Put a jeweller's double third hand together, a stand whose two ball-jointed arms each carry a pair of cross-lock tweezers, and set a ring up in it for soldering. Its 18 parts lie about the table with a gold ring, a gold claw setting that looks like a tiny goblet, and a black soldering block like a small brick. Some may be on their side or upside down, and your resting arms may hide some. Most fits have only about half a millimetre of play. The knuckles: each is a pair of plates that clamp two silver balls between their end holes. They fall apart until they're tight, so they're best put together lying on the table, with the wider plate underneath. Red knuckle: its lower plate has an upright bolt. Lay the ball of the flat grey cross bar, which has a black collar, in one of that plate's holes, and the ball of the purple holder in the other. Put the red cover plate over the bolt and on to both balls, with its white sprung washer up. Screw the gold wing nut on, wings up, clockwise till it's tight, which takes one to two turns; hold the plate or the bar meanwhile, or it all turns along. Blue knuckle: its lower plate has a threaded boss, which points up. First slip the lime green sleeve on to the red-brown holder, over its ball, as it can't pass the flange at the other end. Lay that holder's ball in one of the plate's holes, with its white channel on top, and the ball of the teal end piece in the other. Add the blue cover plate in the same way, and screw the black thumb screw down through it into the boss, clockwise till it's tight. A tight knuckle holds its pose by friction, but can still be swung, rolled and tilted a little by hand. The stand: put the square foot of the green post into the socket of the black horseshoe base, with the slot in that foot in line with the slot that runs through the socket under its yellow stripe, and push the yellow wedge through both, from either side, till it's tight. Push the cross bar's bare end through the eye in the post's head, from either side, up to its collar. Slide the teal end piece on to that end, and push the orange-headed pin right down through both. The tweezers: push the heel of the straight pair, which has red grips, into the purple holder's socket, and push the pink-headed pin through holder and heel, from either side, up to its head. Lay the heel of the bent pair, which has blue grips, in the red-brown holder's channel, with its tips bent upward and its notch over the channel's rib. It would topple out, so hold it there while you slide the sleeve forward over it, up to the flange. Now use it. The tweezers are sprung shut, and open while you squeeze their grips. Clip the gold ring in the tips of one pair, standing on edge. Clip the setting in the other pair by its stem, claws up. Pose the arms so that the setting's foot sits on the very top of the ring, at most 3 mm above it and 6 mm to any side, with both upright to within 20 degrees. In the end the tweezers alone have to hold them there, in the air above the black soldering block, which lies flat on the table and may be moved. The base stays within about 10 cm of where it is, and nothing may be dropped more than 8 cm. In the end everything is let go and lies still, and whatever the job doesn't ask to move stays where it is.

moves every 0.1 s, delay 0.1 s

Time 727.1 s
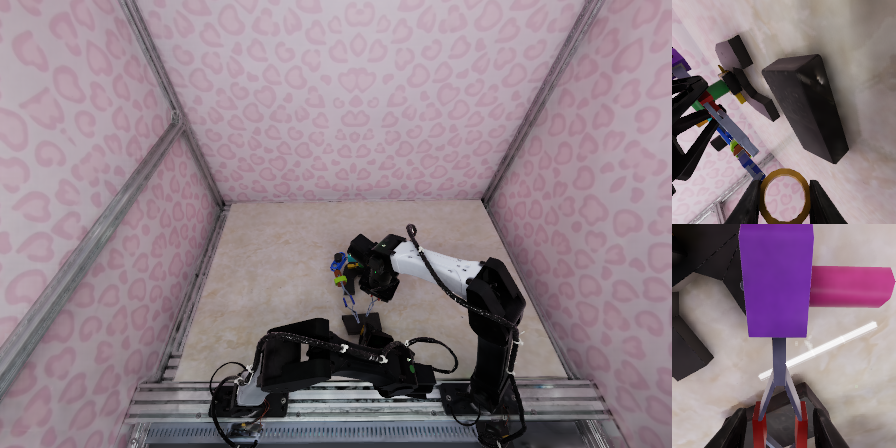C549 R530699352502600507588502452043 L519698326481553582467575443033

hold
R501500501500500499483
R501500500500500499483
R500500500500500499490
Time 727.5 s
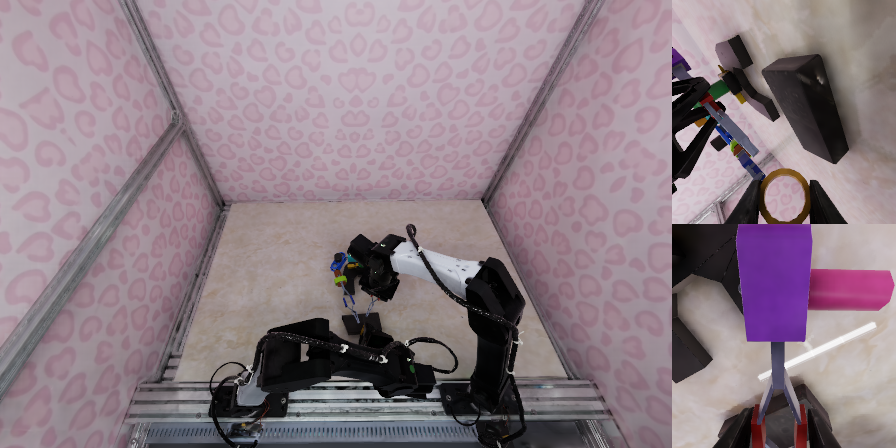C549 R530699352502600507588501452032 L519698326481553582467575443033

hold
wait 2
R500499500500500499489
R500498500500500499489
R500499501501500500492
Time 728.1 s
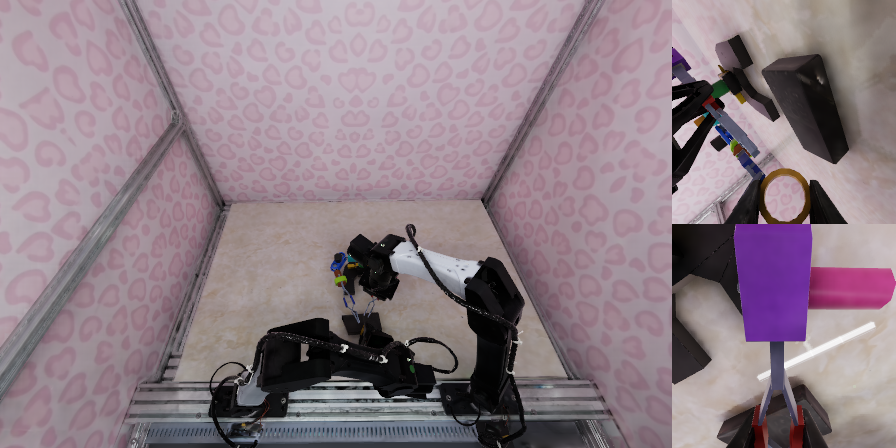C549 R531699352503600507588501452024 L519698326481553582467575443033

R501499501501500500495
R501499501501500500495
R500499501501500500495
R500499501501500500505
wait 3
L500499504500501498490
L500498507500502497490
L500498509500503497490
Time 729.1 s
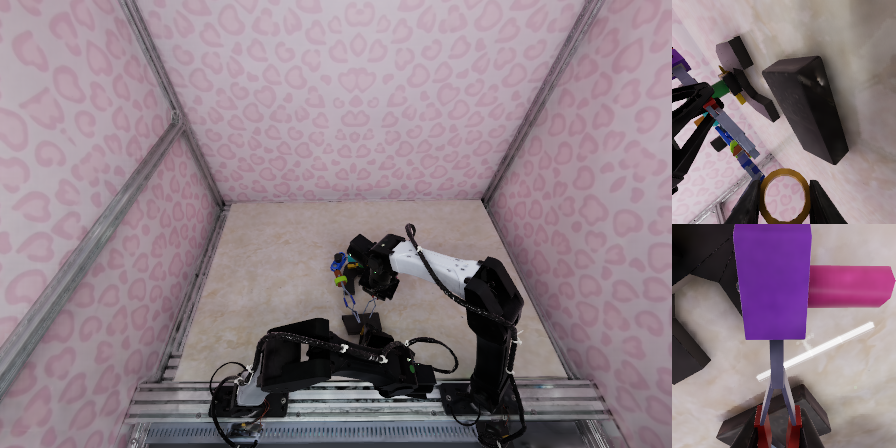C549 R531699352503600507588500452022 L520699326482553582467576444033

L498495511499504496490
L499493509500503496490
L500493509500503496490
L501494509500504496490
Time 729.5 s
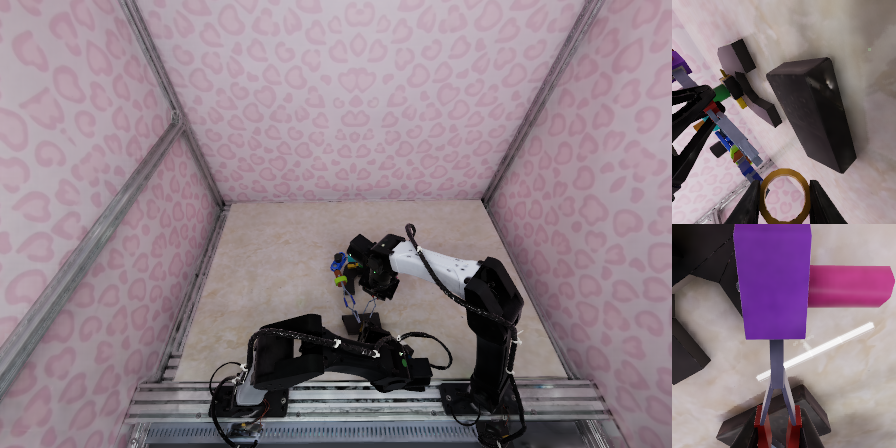C549 R531699352503600507588500452022 L519699329485555582468576444033

L499496508500503497490
L499495506500502498490
L501495504
L499496502
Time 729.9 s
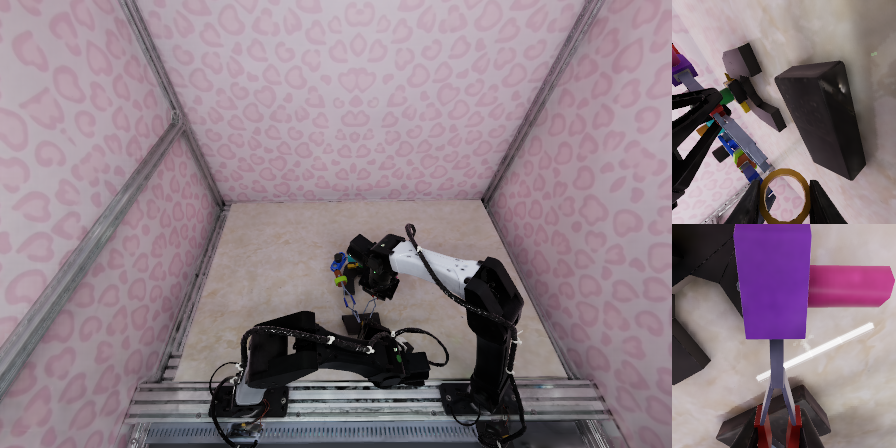C549 R531699352503600507588500452022 L520698330487555582468576444033

L499496502
L498496502
L498497502
L498498501
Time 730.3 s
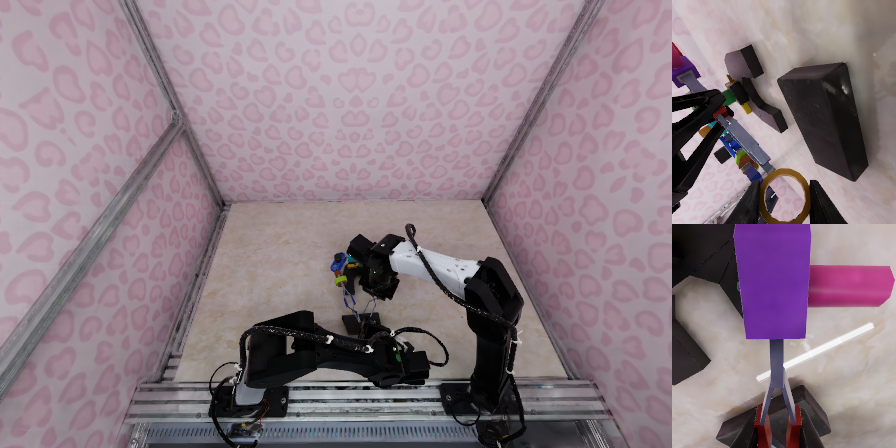C549 R531699352504600507588500452022 L520698331488555582468577444033

hold
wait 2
L500500502
L501499503499501499490
L502498505
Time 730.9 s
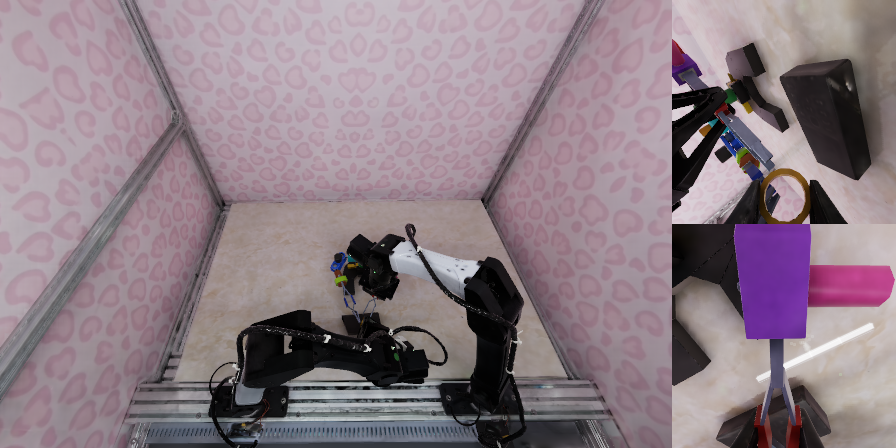C549 R531699352504600507588500452022 L520697331489555583468577444033

L503497505
L504498505
L505499505
L505499505
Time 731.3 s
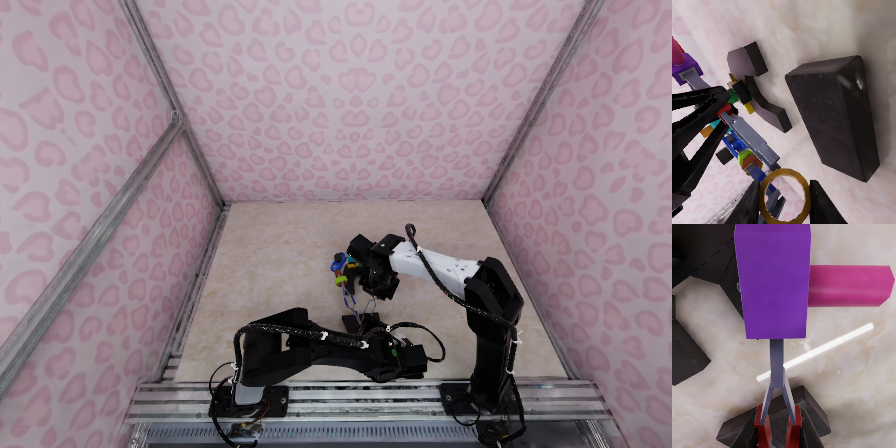C549 R531699352504600507588500452022 L519697333489556582468576444033

L506499506
L507499506
L508498506
L508498504
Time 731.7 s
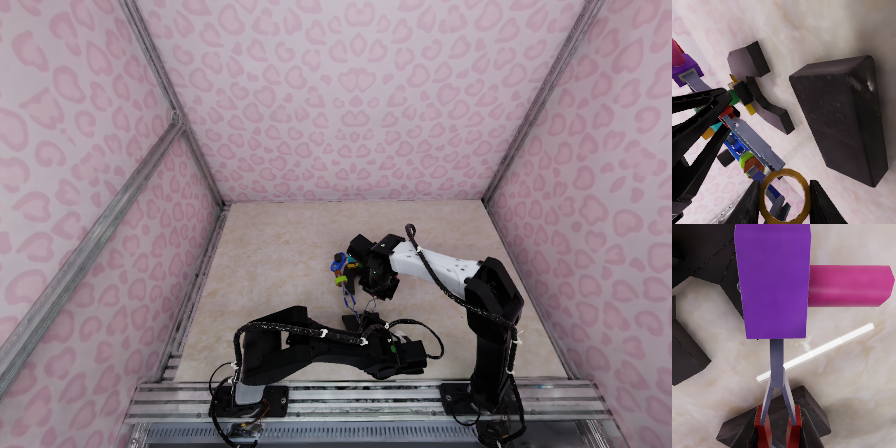C549 R531699352503600507588501452022 L520697334489556582467576444033

L508498502
L507498502
L507499501
L507499501
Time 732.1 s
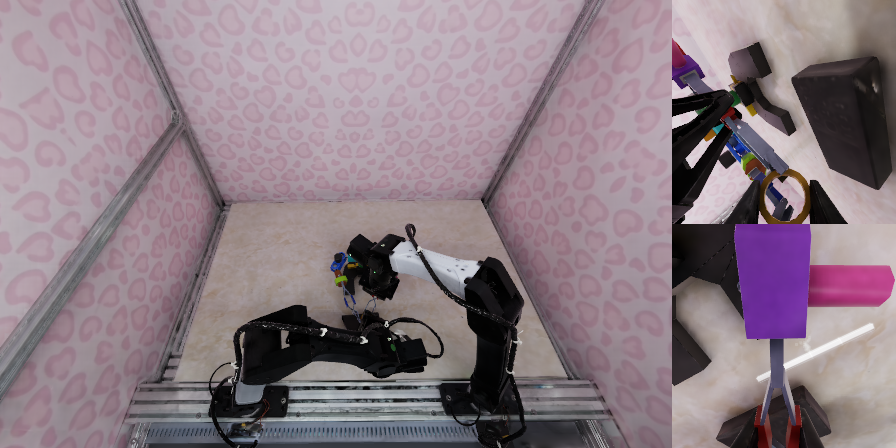C549 R531699352503600507588501452022 L520697335489556582467576444033

L507499501
L506500501
L503502501
L501503500
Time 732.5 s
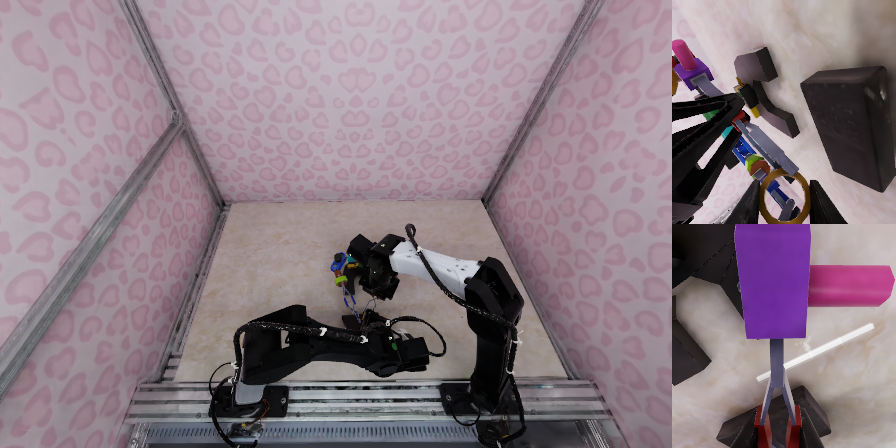C549 R531699352503600507588501452022 L521696335490556582469577444033

L500504500
L500503500
L499503500
hold
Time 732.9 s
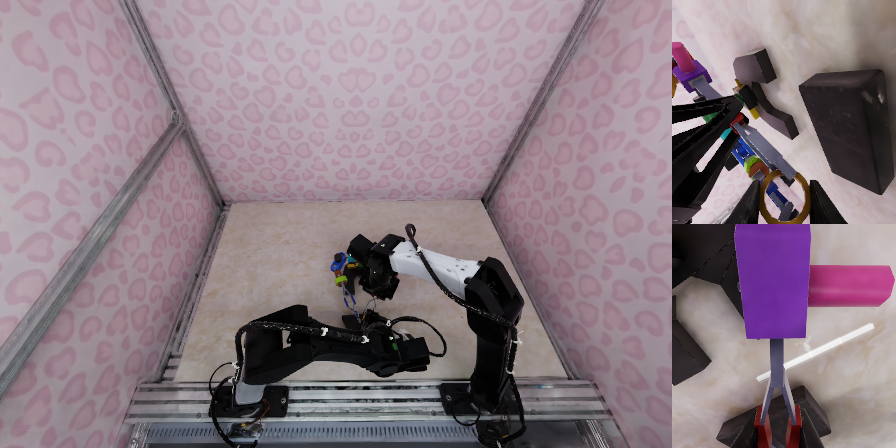C549 R531699352503600508588501452022 L522696335490556582468576444033

hold
hold
R500500500500500500514
hold
R500500499500500500496
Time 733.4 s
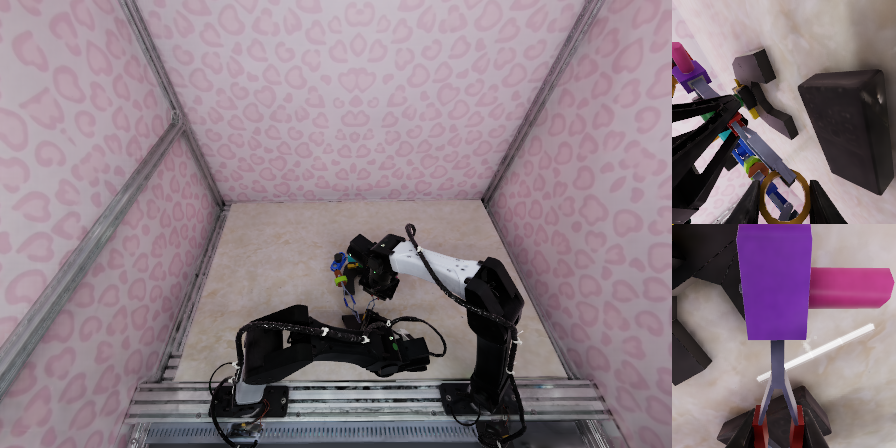C549 R531699353503600508588501452030 L522696335490556582468576444033

R501501498499500500488
R501501498499500500493
hold
hold
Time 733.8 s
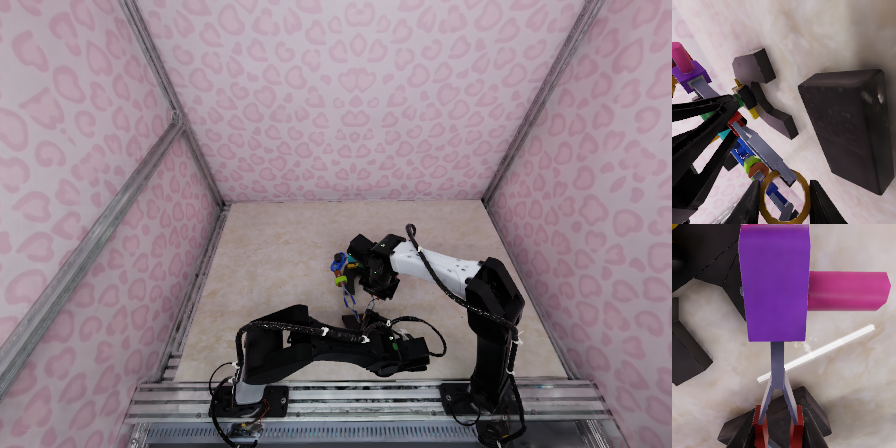C549 R531699353503600508588501452025 L522696335490556582468576444033

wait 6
R500500499499500500514
R500500499499500500514
R500500499499500500508
hold
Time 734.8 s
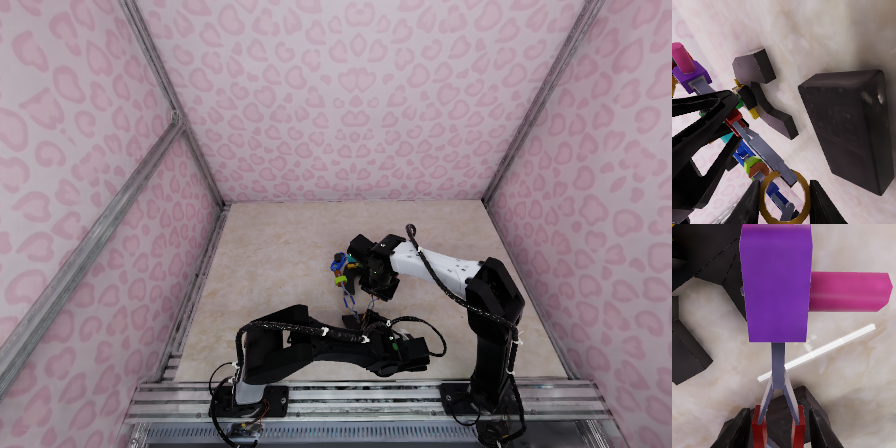C549 R531699352503600508588501452038 L522696335490556582469576444033

hold
hold
hold
hold
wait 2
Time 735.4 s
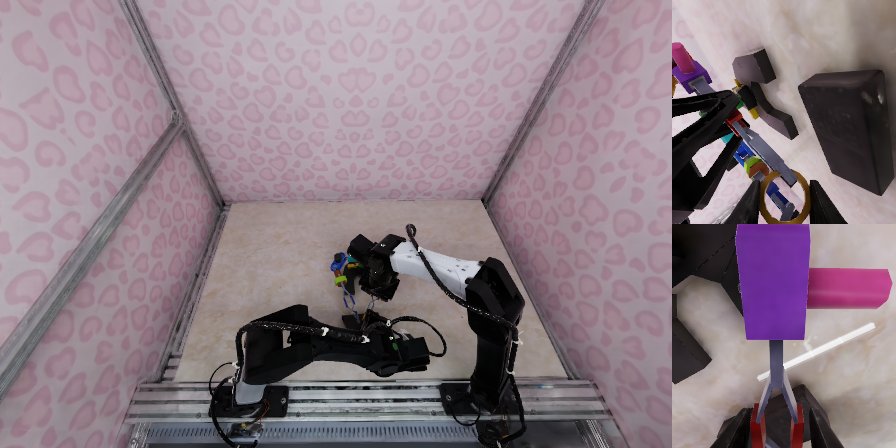C549 R531699352503600507588501452038 L522696335490556582469576444033

hold
L500500500500501500514
L500500500500501500509
R499497500 L500499500500501500508
R498493500 L501498500
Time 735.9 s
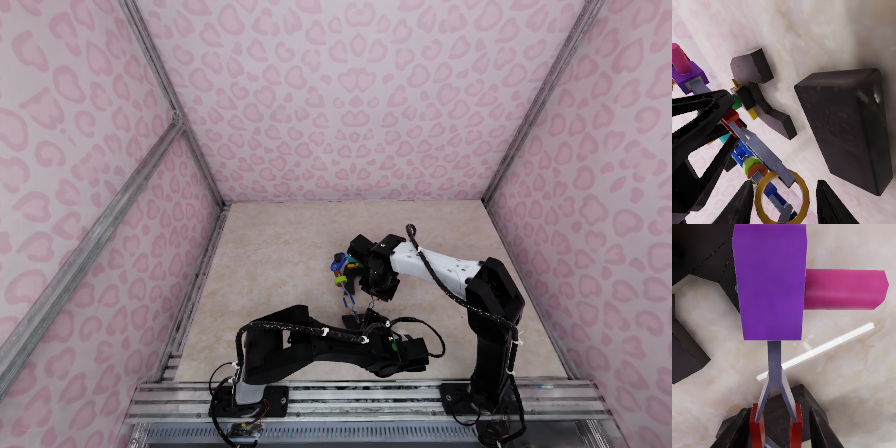C549 R531699352503600507588501452038 L521697335490556582468576444042

R498485499 L502495496
R498478500 L503494492
R499472498 L503490487
R500470497 L504487485
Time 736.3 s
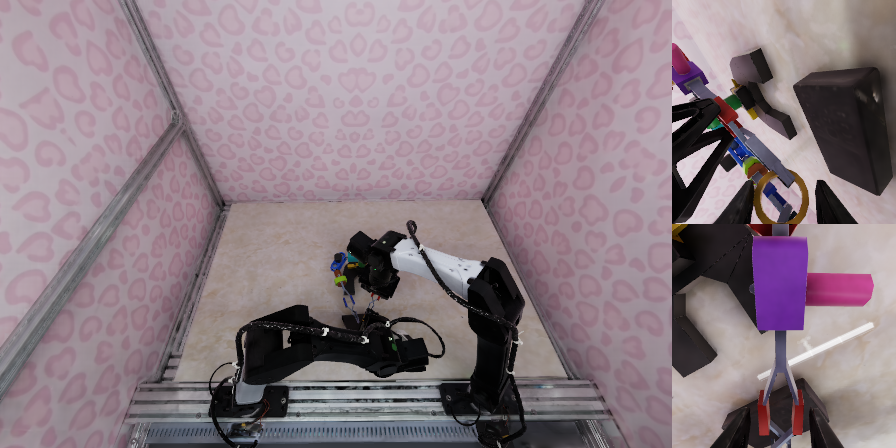C549 R530695353503600507588501452038 L521697335489556582467576444042

R501470495 L505485484
R501478495 L503488489
R502487494 L501488490
R502493495 L502488489
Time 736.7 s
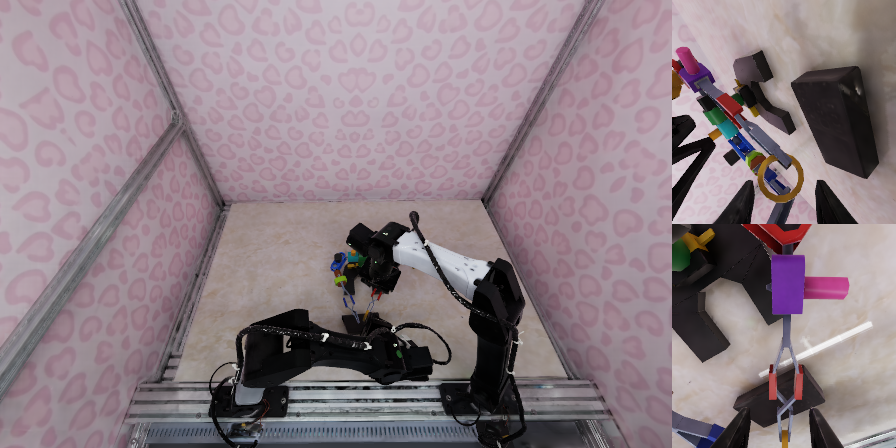C549 R530688353503600507588501452038 L522695331490556582466576444042

R500495497 L503486488
R499495498 L504487488
R498495498 L502489489
R498495499 L501490490
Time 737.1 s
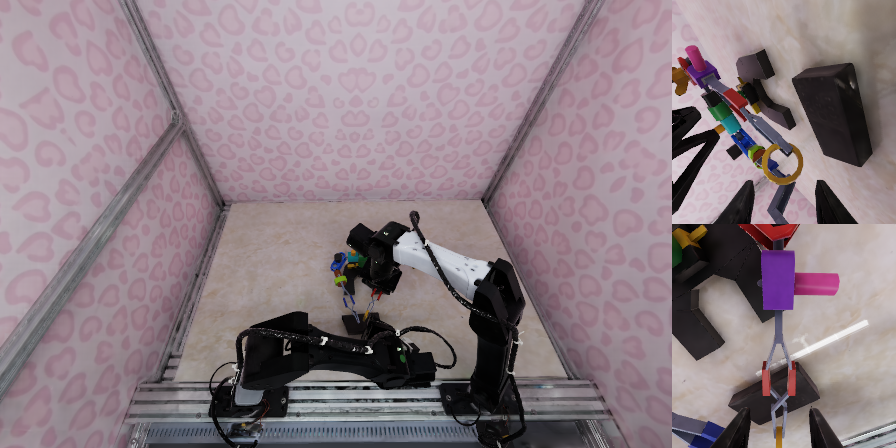C549 R531688352504600506588499452038 L522692328490556582467576444042

R499496500 L501490490
R500497501 L501491491
L502492493
L502494495
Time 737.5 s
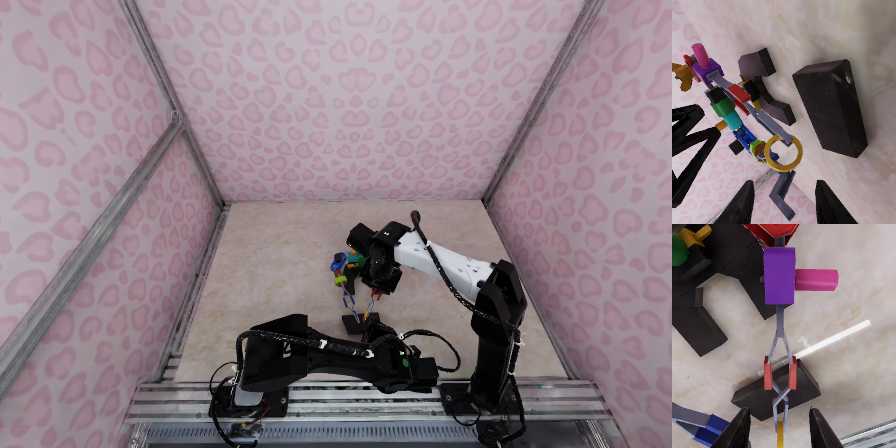C549 R530686351503600507588501452038 L522691326490556582467576444042

L502496496
L502496496
L502496496
L503496497
